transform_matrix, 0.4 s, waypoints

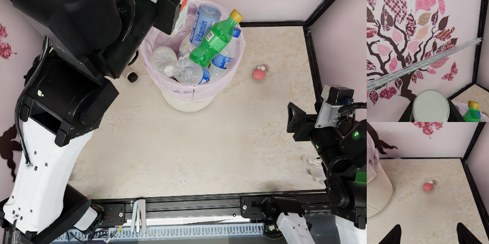R 296 -326 266, 86 -1 -50, 0 -100 0, 68. L 450 5 529, 88 -48 -3, -47 -86 -17, 35. Camera 155 -2 759, 22 -1 -98, -4 -100 1
right matrix: 0.502 -0.005 0.865 0.296 0.002 -1.000 -0.007 -0.326 0.865 0.005 -0.502 0.266; gripper: 0.068
left matrix: -0.060 -0.474 0.879 0.450 -0.165 -0.863 -0.477 0.005 0.984 -0.174 -0.027 0.529; gripper: 0.035

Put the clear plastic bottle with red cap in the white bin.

right matrix: 0.503 -0.005 0.865 0.296 0.001 -1.000 -0.006 -0.326 0.865 0.004 -0.503 0.267; gripper: 0.067
left matrix: -0.043 -0.483 0.875 0.471 -0.171 -0.859 -0.482 -0.004 0.984 -0.170 -0.045 0.505; gripper: 0.000
